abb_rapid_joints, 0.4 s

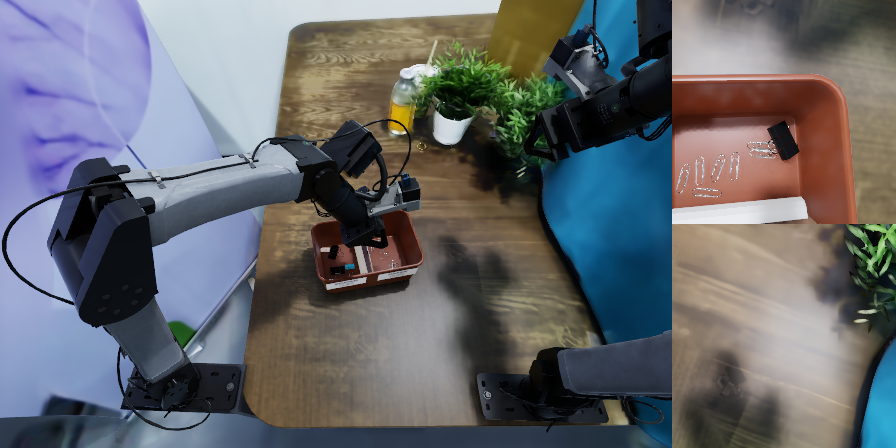R joints -2 83 100 -79 -9 -22, 317 -297 305, 46 14 -88, 36 -93 4, 80. L joints -46 105 81 -43 25 27, 245 -44 132, -5 -55 -83, -98 -15 16, 25. Camera -73 4 667, 55 5 -84, 3 -100 -4
T_ROB_R: MoveAbsJ [-2.1,83.1,99.5,-79.1,-8.6,-21.5], vmax, fine, tool0;
T_ROB_R: g_MoveTo 80.2;
T_ROB_L: MoveAbsJ [-45.8,104.5,80.6,-42.6,24.7,27.4], vmax, fine, tool0;
T_ROB_L: g_MoveTo 24.9;

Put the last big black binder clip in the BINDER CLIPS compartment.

T_ROB_R: MoveAbsJ [-8.3,79.4,98.4,-81.3,-7.0,-15.4], vmax, fine, tool0;
T_ROB_R: g_MoveTo 86.7;
T_ROB_L: MoveAbsJ [-46.6,105.5,79.9,-41.6,26.7,29.0], vmax, fine, tool0;
T_ROB_L: g_MoveTo 15.8;
